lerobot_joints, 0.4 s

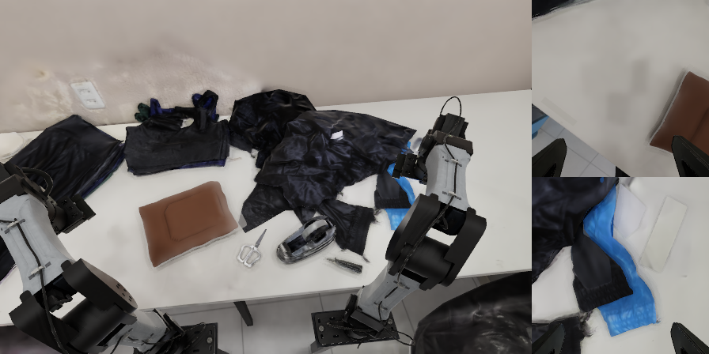R joints -34 100 85 -52 3 -7, 339 -466 162, 31 -26 -91, -48 -87 9, 91. L joints 42 88 86 -69 0 1, 251 452 212, 24 21 -95, 66 -75 0, 89. Camera -82 -14 837, 57 -3 -82, -9 -100 -3
{"right_j1.pos": -33.8, "right_j2.pos": 99.7, "right_j3.pos": 85.3, "right_j4.pos": -52.1, "right_j5.pos": 2.6, "right_j6.pos": -6.8, "right_grip.pos": 99, "left_j1.pos": 41.7, "left_j2.pos": 88.2, "left_j3.pos": 86.1, "left_j4.pos": -69.3, "left_j5.pos": 0.3, "left_j6.pos": 0.6, "left_grip.pos": 97}

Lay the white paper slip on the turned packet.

{"right_j1.pos": -38.2, "right_j2.pos": 107.1, "right_j3.pos": 92.4, "right_j4.pos": -46.9, "right_j5.pos": 2.8, "right_j6.pos": -1.5, "right_grip.pos": 100, "left_j1.pos": 41.7, "left_j2.pos": 88.2, "left_j3.pos": 86.1, "left_j4.pos": -69.3, "left_j5.pos": 0.3, "left_j6.pos": 0.6, "left_grip.pos": 97}
